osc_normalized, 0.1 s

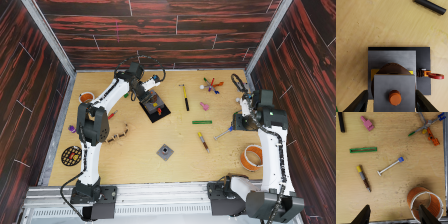R 237 -339 226, 38 -2 -93, -6 -100 0, 62. L 471 65 106, 22 -41 -88, -86 -50 2, 64. Camera -108 -8 936, 50 -3 -86, -3 -100 1

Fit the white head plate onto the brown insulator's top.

[0.000, 0.000, 0.000, 0.000, 0.000, 0.000, -0.34, 0.000, 0.000, 0.000, 0.000, 0.000, 0.000, -0.39]
